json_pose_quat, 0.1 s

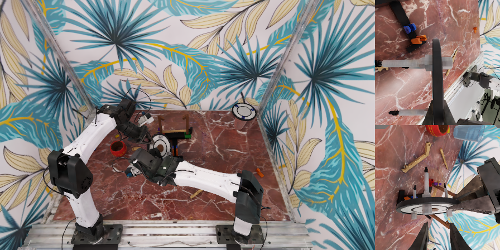R 268 73 238, 75 24 -61, 51 36 78, 29. L 340 93 221, -6 -66 -75, -31 -70 65, 9. Camera -110 -60 911, 63 -2 -78, 0 -100 2
{"right": {"position": [0.268, 0.073, 0.238], "rotation": [0.293, 0.456, 0.772, 0.331], "gripper": 0.029}, "left": {"position": [0.340, 0.093, 0.221], "rotation": [0.355, 0.921, -0.157, 0.027], "gripper": 0.009}}

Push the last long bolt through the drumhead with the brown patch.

{"right": {"position": [0.262, 0.050, 0.230], "rotation": [0.304, 0.460, 0.779, 0.300], "gripper": 0.030}, "left": {"position": [0.341, 0.095, 0.220], "rotation": [0.352, 0.923, -0.156, 0.025], "gripper": 0.000}}
